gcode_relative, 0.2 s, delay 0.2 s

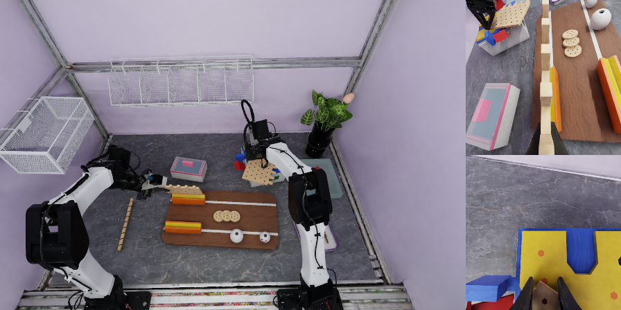R 543 -157 96, 58 15 -80, 22 -98 -3, 25. L 342 174 140, 14 -80 -59, -95 7 -32, 6. Camera -118 -63 881, 64 -1 -77, -2 -100 -1

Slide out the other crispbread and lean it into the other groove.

T1 G91 G1 X0.0 Y0.0 Z0.0 A-0.1 B0.1 C-0.1 S24.3
T2 G91 G1 X0.0 Y0.0 Z0.0 A0.0 B0.0 C0.0 S0.0
